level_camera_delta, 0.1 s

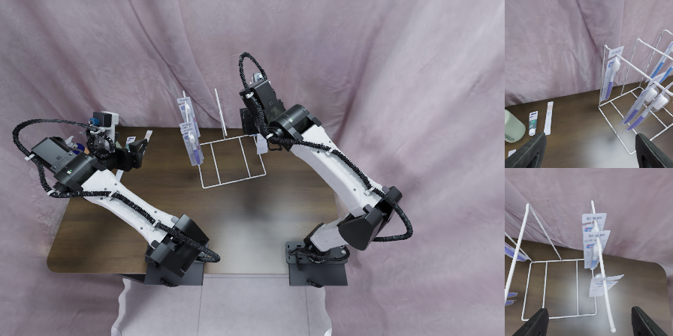R 26 567 499, -12 64 76, 98 -4 18, 69. L -324 571 413, 25 38 89, 96 0 -26, 80. Camera 907, 1 87 50, 100 -1 0

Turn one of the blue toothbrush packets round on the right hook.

R526497485488491499501 L500500500500500500501
